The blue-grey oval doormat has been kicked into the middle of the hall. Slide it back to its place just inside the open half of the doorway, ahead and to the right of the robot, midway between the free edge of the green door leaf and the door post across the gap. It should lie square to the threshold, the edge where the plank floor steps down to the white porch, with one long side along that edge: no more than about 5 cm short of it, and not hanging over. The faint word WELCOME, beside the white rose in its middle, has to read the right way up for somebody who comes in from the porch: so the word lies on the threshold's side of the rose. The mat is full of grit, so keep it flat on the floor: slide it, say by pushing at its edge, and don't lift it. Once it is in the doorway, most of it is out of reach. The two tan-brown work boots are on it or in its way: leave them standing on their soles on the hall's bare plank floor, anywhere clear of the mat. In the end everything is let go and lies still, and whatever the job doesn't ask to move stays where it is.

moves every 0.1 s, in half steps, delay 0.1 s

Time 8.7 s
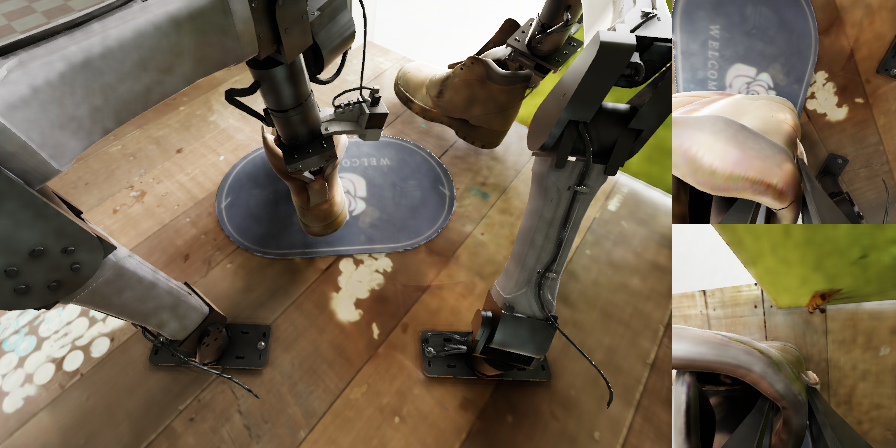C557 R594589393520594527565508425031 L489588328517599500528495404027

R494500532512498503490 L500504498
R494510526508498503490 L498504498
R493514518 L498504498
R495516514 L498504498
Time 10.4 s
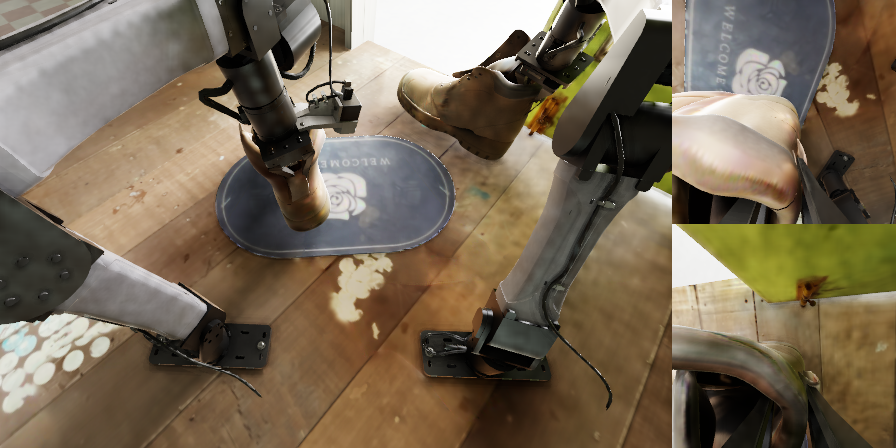C557 R597592385518594528565510424031 L481588331517599503534497406027

R554472442510496495490 L437504506494492500490
R542482447504494496490 L450502503494492500490
R542486443500494496490 L452500501494494500490
R544488445502494496490 L448502498492494497490
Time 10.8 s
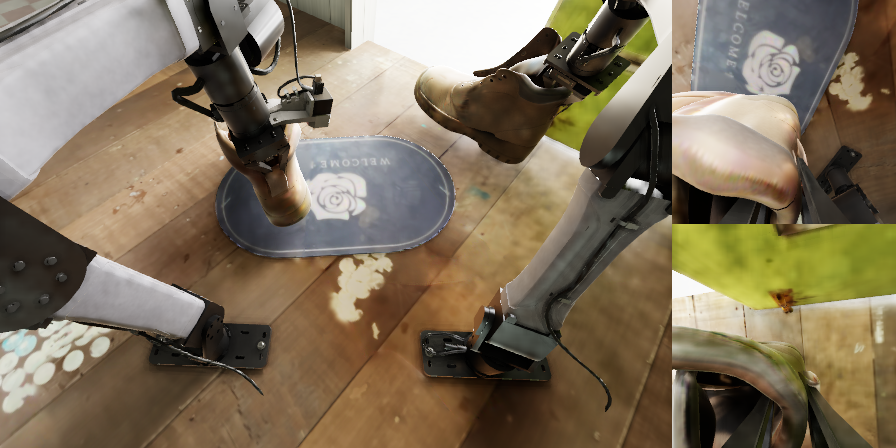C557 R605589377520593531564512424031 L472588334516599505540498408027

R547492433502494498490 L436504500492492497490
R538488444502494498490 L448504496492492497490
R542486443502494498490 L452502493492492497490
R542488445502492498490 L452502493492494495490
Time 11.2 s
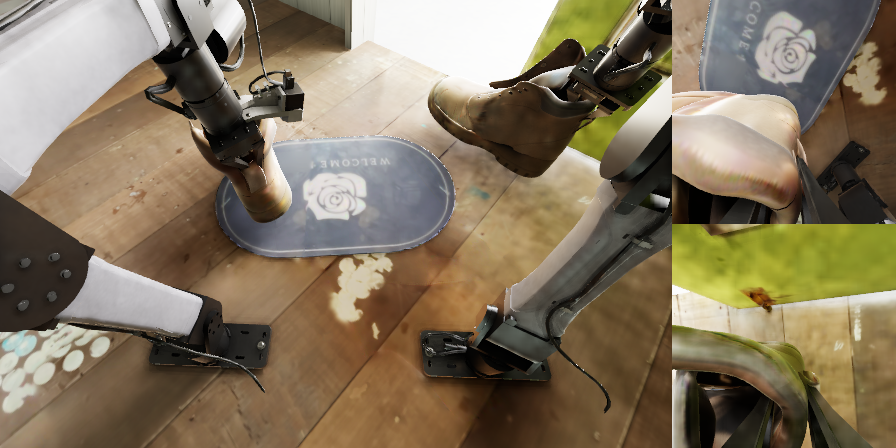C557 R612589367521593531563511423031 L462589336515599506546498411027

R545494433502492500490 L442502498492492495490
R534494442500492500490 L454502495492492495490
R534496442500492500490 L456502493492492495490
R534496442500490502490 L454502495492494493490
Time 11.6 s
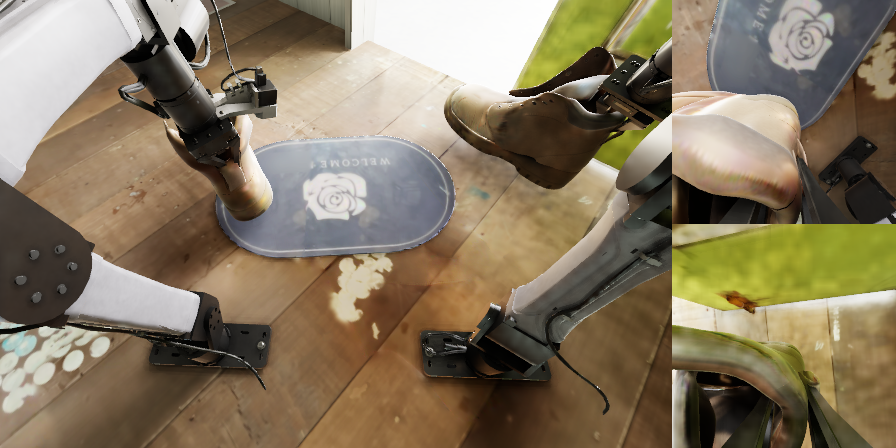C557 R620588358523592531563510423031 L452589338514599507552499414027

R537500430500490502490 L444502498492492493490
R530500442500492502490 L456502499494492494490
R530500440498492502490 L460502499493494491490
R530502442500490504490 L460504501493496491490
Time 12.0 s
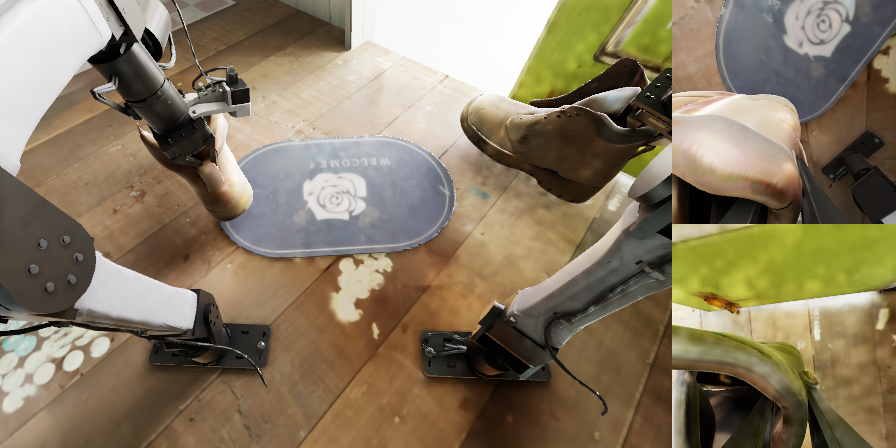C557 R627588348525592531563509423031 L443589338513599508557499418027

R533504432500490506490 L448504504495494490490
R524506442500492506490 L461504507495494490490
R524506442498492506490 L461504511495496490490
R522506441499488508490 L459502513495496490490
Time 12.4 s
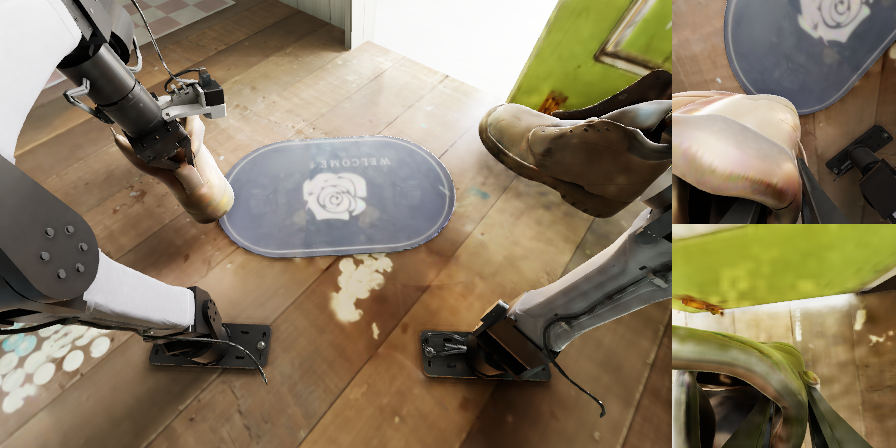C557 R635588339526592530563508422031 L433589337511599508561499421027

R527508434499488510490 L447500516497494488490
R518510445499490510490 L459496515499494490490
R518510443497490510490 L461494515499494488490
R520512445497488512490 L459496515499494488490
